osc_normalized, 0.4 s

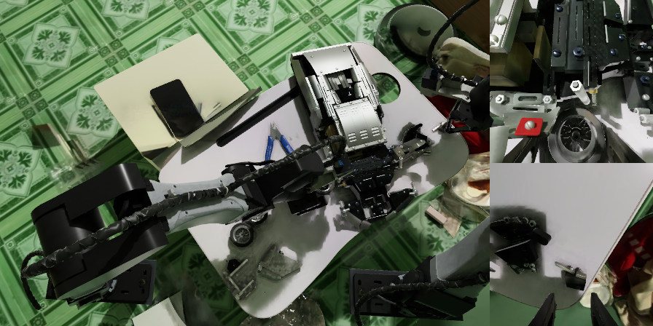R 350 -416 37, -12 7 -99, 83 -54 -13, 35. L 214 -135 16, 23 -64 -73, -94 -34 0, 66. Camera 59 -3 728, 26 4 -97, 4 -100 -2

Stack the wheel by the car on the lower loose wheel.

[0.005, 0.001, 0.007, -0.001, -0.003, 0.000, 0.23, -0.012, -0.009, -0.008, 0.000, 0.006, -0.002, 0.92]
